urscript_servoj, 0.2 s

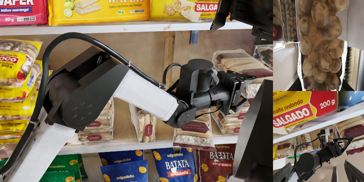R joints -27 62 97 -83 -22 0, 221 -266 374, 72 7 -69, -18 -94 -28, 92. L joints -62 133 91 41 12 -90, 286 -369 202, 29 -96 0, -1 0 100, 50. Camera -249 -23 534, 85 -7 -52, -8 -100 0
servoj([-0.4671, 1.0812, 1.6871, -1.4521, -0.3889, 0.0014]) # right
rq_move(0) # right
servoj([-1.0749, 2.3138, 1.5931, 0.7160, 0.2065, -1.5685]) # left
rq_move(116) # left

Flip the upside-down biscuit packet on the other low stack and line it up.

servoj([-1.0607, 2.2292, 1.4555, 0.7341, 0.2700, -1.3797]) # left
rq_move(133) # left
